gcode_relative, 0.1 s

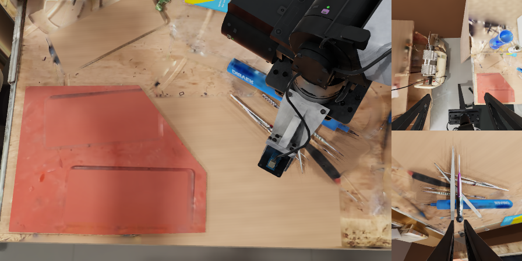R 252 -94 61, 20 -10 -98, 50 87 2, 20. L 273 442 306, 48 0 -88, -1 -100 0, 95. Camera 0 8 702, 30 7 -95, 2 -100 -7

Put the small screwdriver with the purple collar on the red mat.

T1 G91 G1 X0.3 Y0.2 Z-1.2 A0.0 B0.0 C0.0 S20.7
